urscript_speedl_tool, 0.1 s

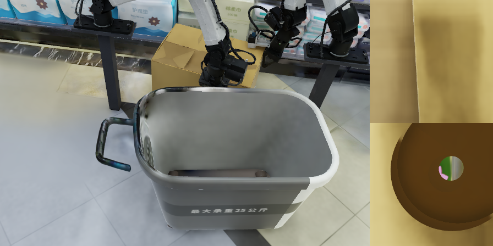R 369 983 1151, -30 95 -2, 37 13 92, 0. L 151 971 984, 6 95 30, 93 5 -35, 0. Camera 1203, 3 76 64, 100 -4 0

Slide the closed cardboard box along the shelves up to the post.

speedl(in_tool([0.010, 0.024, -0.001, 0.00, 0.00, -0.06]), a=5) # right
rq_move(255) # right
speedl(in_tool([0.019, 0.007, 0.007, 0.03, -0.02, -0.06]), a=5) # left
rq_move(255) # left
